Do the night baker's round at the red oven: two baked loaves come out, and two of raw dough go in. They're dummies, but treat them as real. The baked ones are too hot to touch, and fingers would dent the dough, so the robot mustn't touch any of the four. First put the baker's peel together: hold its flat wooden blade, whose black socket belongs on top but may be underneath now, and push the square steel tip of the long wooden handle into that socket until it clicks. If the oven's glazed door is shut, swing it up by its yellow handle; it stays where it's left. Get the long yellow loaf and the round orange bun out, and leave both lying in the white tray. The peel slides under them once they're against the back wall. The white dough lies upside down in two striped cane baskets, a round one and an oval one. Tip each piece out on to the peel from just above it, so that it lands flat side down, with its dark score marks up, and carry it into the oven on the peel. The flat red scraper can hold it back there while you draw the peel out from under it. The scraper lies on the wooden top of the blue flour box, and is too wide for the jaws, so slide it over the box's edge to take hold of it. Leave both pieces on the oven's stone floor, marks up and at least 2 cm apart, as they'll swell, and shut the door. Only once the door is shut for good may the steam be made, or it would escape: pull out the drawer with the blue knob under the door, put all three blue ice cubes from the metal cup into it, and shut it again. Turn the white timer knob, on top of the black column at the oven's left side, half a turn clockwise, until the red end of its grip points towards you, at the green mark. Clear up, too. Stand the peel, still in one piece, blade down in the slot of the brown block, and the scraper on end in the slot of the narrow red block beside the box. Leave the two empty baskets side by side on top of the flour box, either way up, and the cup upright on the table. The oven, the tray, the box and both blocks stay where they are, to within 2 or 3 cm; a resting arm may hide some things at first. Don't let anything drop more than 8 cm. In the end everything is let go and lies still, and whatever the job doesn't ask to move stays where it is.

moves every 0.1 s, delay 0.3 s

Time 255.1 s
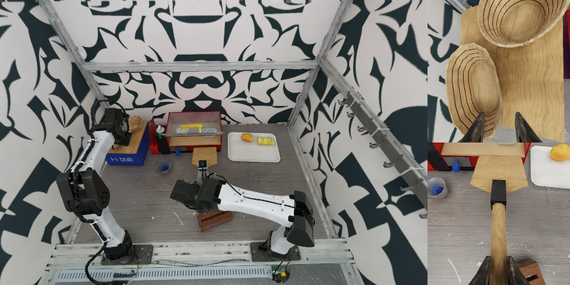C551 R496672337496574567600499508019 L388673397464578551591541502035

R498502497497499501490 L536491490515523505500
R499502497 L537487494519524505500
R499501498 L538483496521524504500
R499501498 L538480497522525504520
R499501498 L539479498522525504520
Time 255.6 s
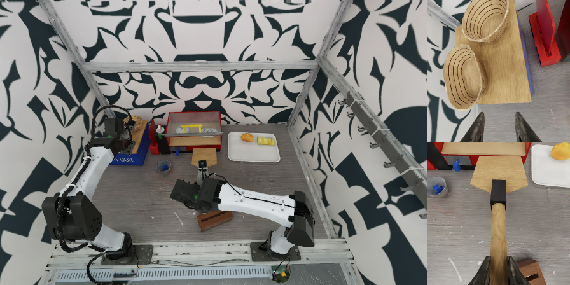C551 R496672336495575566600499508019 L399670386472572564588545488035

R499501498 L540480497522525504511
R499501498 L541480495522525504500
R499501498 L542480494522526504500
L542478493522526504500
L542478492522526504500
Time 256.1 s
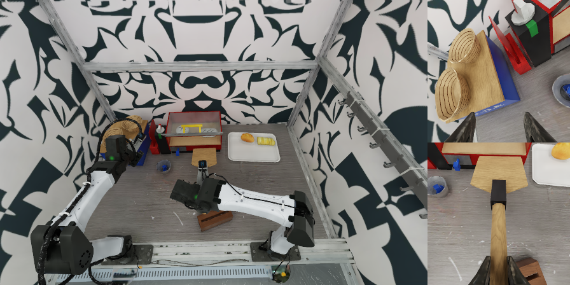C551 R495672336495575566600500508019 L413671379490558581580553472054

L543478491522526504500
L543479489522526504500
L543479488522526504500
L543479487522526503500
L544478486522526503500
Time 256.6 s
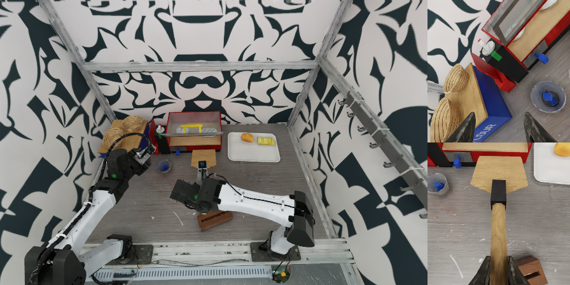C551 R495673336494576565600500509019 L427670373513542590567563461054

L544478484522527503500
L544478483522527503500
L543479481522527503500
L544479480522527503500
R500496500501498500490 L543480478522526503500
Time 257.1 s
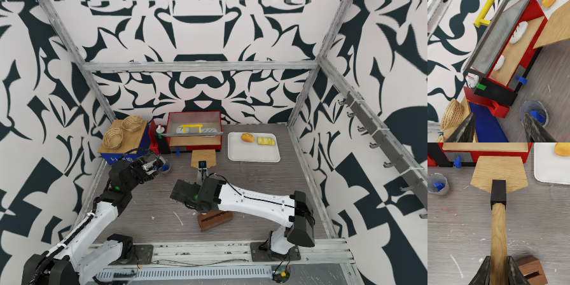C551 R495673336494576564600500509019 L441670367538527588550574456054

R501494499501495500490 L543480478522526503500
R501487498502489501490 L542482477522526503500
R500482497502484501490 L541484478521526503500
R498487498502486500490 L529487484516519502500
R496488498502485500490 L526487484515518502500
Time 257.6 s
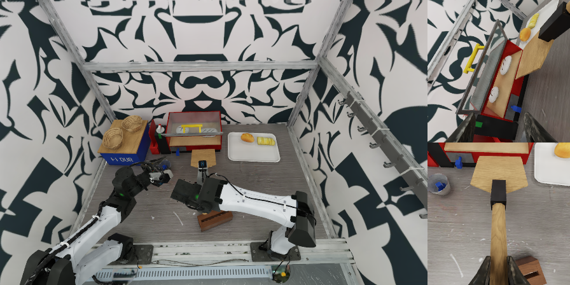C551 R496671335492576565599501511019 L456668360563513577533585459054

R495492499502484499490 L524488485514516501500
R495492499502484499490 L525491484513517501500
R494492499502487500490 L520494487510513501500
R493492500502488501490 L517494489509511501500
R492495500501489501490 L515493490508510501500
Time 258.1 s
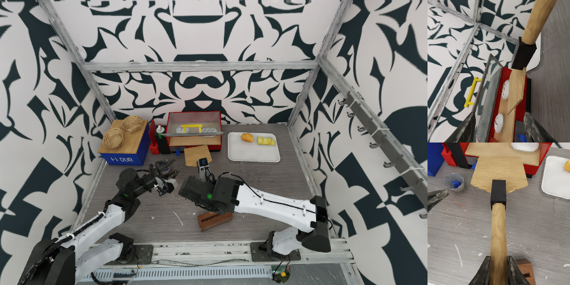C551 R497665334480574564596501528019 L466665354578505562521592467054

R492496500501490501490 L514495491507510501500
R492495500501491501490 L513495492506509500500
R491495500501491502490 L513495493507509500500
R492496500500494502490 L511494494506507500500
R491496501500494503490 L510494495505507500500
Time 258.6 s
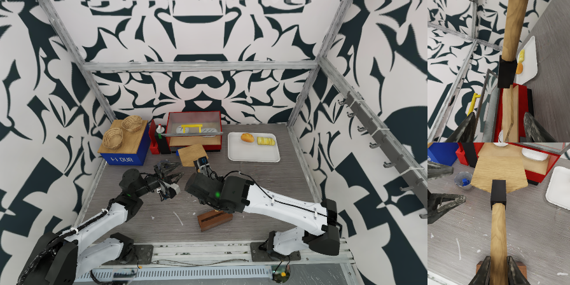C551 R497661333473573563592499540019 L471665351584503554515595472054

R491496500500494503490 L510493495505507499500
R491496501501495503490 L509493496504506499500
R491496501501497504490 L507493497504504499500
R491497502501498504490 L505492498504503499500
R491498502500498504490 L504492499503503499500
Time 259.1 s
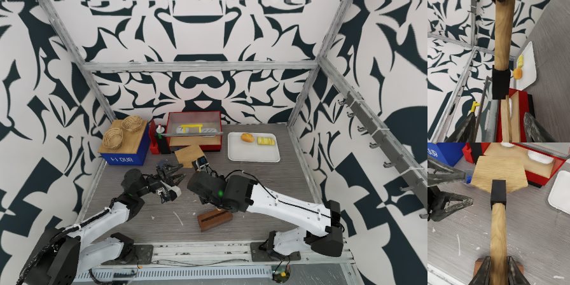C551 R498660333470574561589498546019 L474666349587502549512596474054

R491498502500498504490 L504492499503503499500
R491498502500499504490 L504492499503503499500
R491498502500499504490 L504492499503503498500
R491498502501499504490 L504492499502502498500
R491498502501499504490 L504492500502502498500
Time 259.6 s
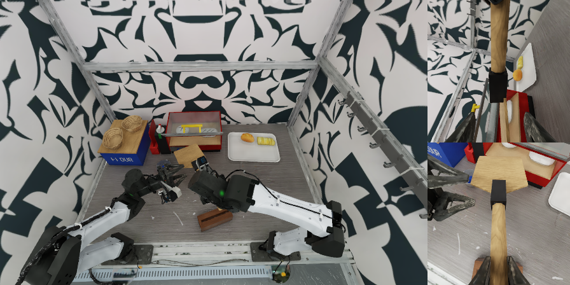C551 R498659333469573560588498548019 L474666349588502548512596475054

R491498502501499504490 L504494500502502499500
R491498502500499504490 L503494500
R491498502500499504490 L503494500
R492499501500499504490 L503494500
R492499501500499503490 L503494500
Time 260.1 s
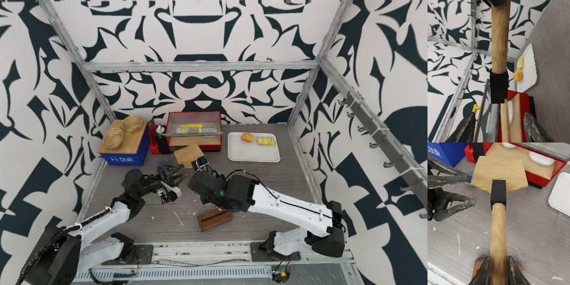C551 R498659333469573560588498548019 L475665349588501547512596476054

R493499501500499503490 L503494500
R493500501 L503494500
R493500501 L503494500
R494500501 L503494500
R494500501 L502495500
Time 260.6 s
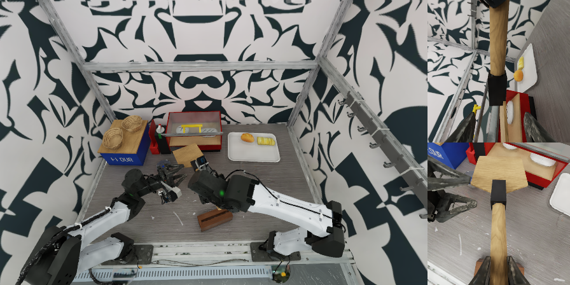C551 R497659333468573560588499548019 L475665349588501547512596476054

R494500501 L501496501
R494500501 L501497501
R494499501 L501497501
R495500501 L500497501
R496500501 L500497501
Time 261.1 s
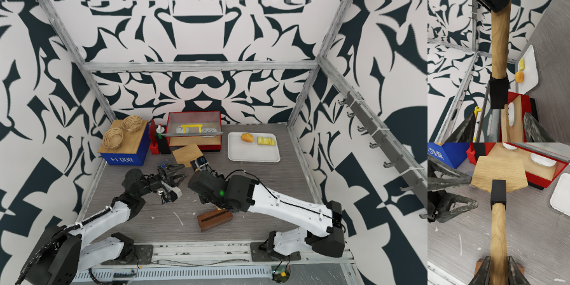C551 R497659333467573560588499548019 L475664349589500546512597477054

R497500501 L500497501
R498501501 L500497501
R498501501 L500497501
R498501501 L500497501
R498501501 L500497501
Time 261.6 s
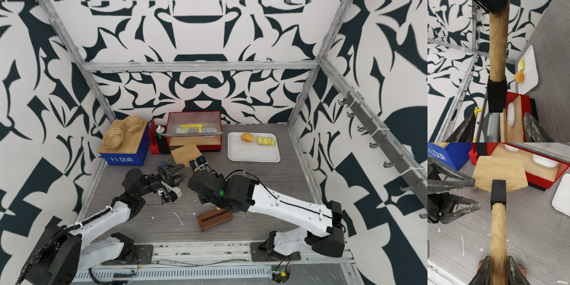C551 R496659333466572560587500549019 L475664348589500546512597477054

R498500501 L500498501
hold
hold
hold
L503500502
L505500503
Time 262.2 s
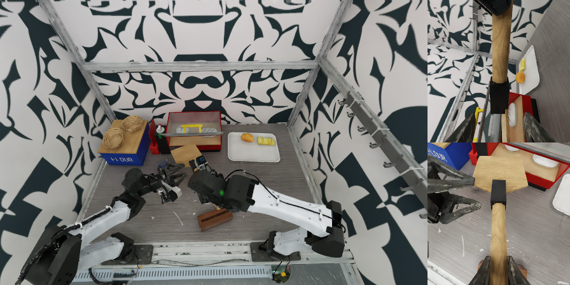C551 R496659333466572560587501549019 L476664349589500546512597477054

L512499505
L515499507
L512499507
L509499508501497500500
L507498508501497500500
L508498508501497500500
L508499508501497500500
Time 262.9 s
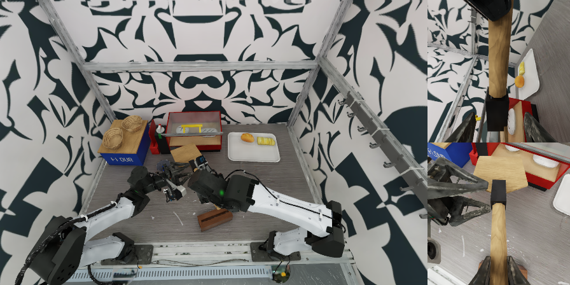C551 R496659333465572560587501549019 L481664350590500544511597476054

L506499506501497500500
L505499506501497500500
L505499506501497500500
L506499507501497500500
L504500506
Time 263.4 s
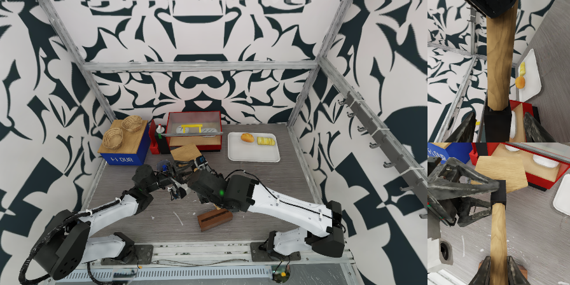C551 R496659333465572560587501549019 L484664351590500544511596476054

L501499505501497500500
L499499503502498500460
L500499503502498500460
L500499502501498500463
L500500502501498500476
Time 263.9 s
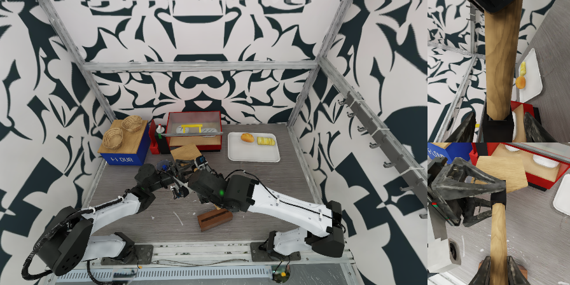C551 R496659333465572560587501549019 L486664353589501545511596476046

L500500502501498500476
L499500502501498500476
hold
hold
hold
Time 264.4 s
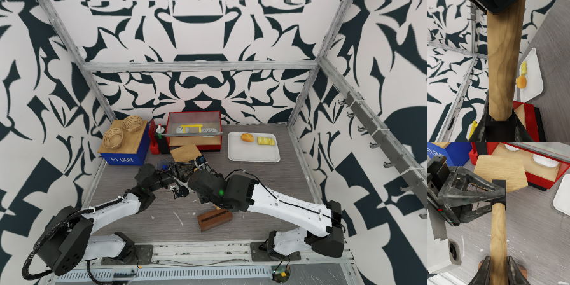C551 R496659333466572560587501549019 L486664353589500545512597477025

hold
hold
hold
hold
hold
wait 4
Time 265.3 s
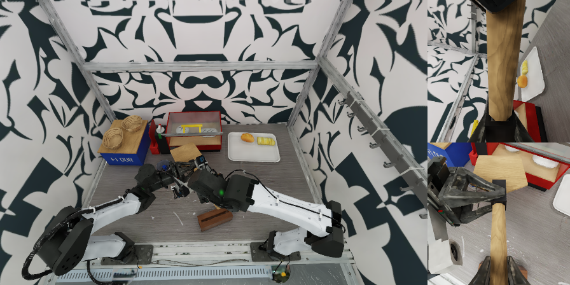C551 R495659333466572560587501549019 L486663353589500546512597478025

R500500499500500500532
R500500499500500500532
R502495498500500500525
R505492496
R508482492
R512477489499501496500 L501499499
R514476486498501494500 L501498499
R518479486497502493500 L501498499
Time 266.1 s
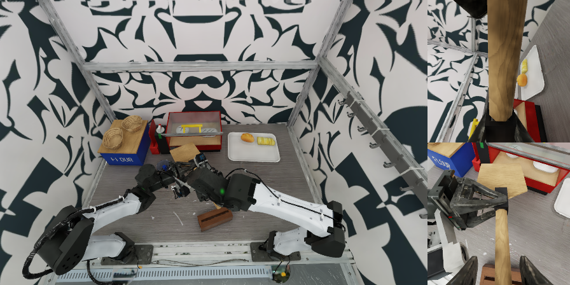C551 R494654334462570561587504549049 L486664354588500547512597478025

R519489488497502491500 L500498499
R520496490497502491500 L500498499
R523507499499499492500
R525514507500496494500
R529519518503491497500 L500498499
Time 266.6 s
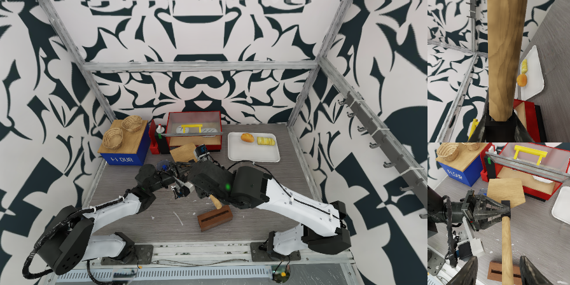C551 R495639330459567561586507550049 L486664354588500547512597478025

R530517525504486502500
R520512521504484504500
R509509521505480506500 L500498499
R502512524506477506500
R502516525506477506500
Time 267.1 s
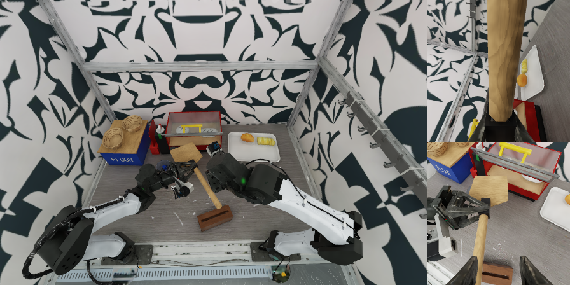C551 R507643338460567563586503551049 L486664354588500547512597478025

R502513526506476507500
R499509525507474509500
R498507525507474509500
R495510526507474508460 L501498498499501499490
R493513528506474508460 L502497497497501499490
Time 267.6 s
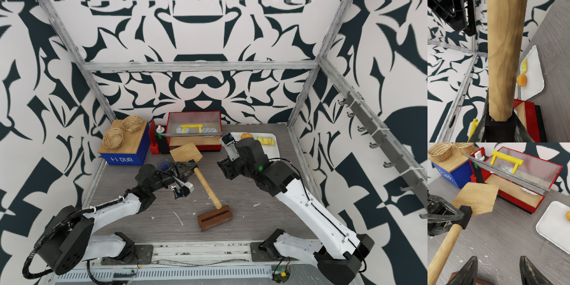C551 R515648353447560560577505563049 L486664354588500547512597478025

R494514527505475508469 L503497496496501499490
R495514527505476509490 L505495494493500498490
R495512527505477509500 L506494493491500496490
R495508526506478509500 L507493493489499496490
R495503528507479510500 L507492494487498495490
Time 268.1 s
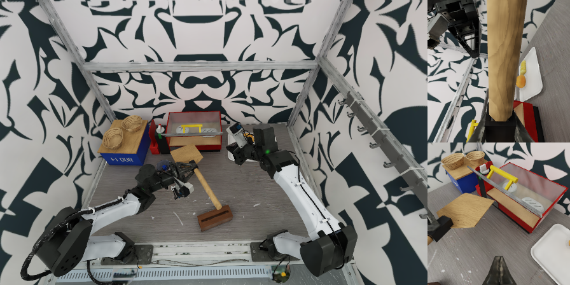C551 R519651370432551553563505577000 L486664352589501546512596475025

R495499529507479510500 L507491494485498495490
R495499529507480510500 L507489495485497495490
R496502529505480509500 L507487496485497494490
R496504527504481509500 L507486496485497494490
R497505526503482509500 L507486496485497494490
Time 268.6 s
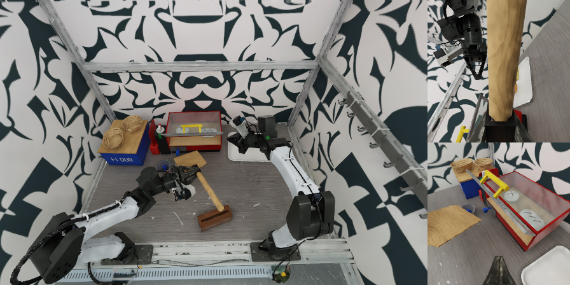C551 R520656387419542542548504588000 L490663347590504543515591461025

R497507525501482509500 L508486495484497494490
R497508525500483509500 L509484493483497493490
R497509516498485508500 L508485496486496494490
R497510507496487507500 L508484495484496493490
R497509501494489507500 L509483494482496493490
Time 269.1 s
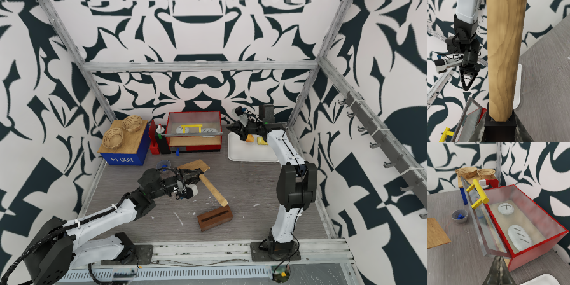C551 R520657405411532532532496594000 L493661342590507542520581445025

R497506496493491506500 L511481491480496492490
R498507491492493505500 L511480490479496491490
R498508487491494504500 L511480490479496491490
R499507487491495504500 L510481491478496491490
R499507488491496504500 L511481491478496491490
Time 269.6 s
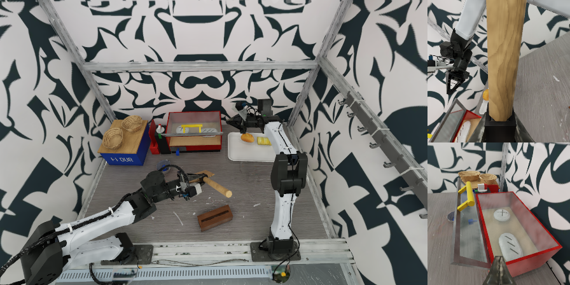C551 R519658414407527525524492597000 L498658336591510541525565428025

R499508489491496504500 L511479490478496491490
R499508489490496504500 L511479490478496491490
R499508489490496504500 L511478490478496490490
R499508489490496504500 L510478491479496490490
R499509489491496504500 L509479492481496491490
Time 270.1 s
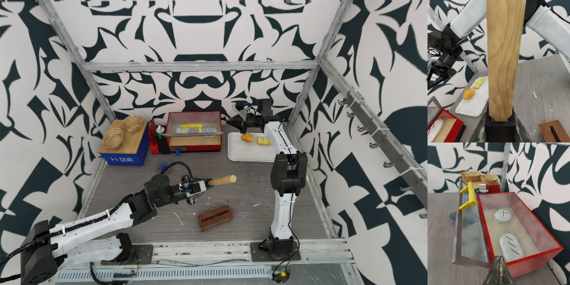C551 R519658413407527524522491597000 L503655330592513538530541414025

R499509489491496504500 L507481495484496492490
R499509491491497503500 L506482497487496493490
R500509491492497503500 L506484499490496494490
R500509492492497503500 L506483499491497494490
R500508492493497503500 L506483499492497494490
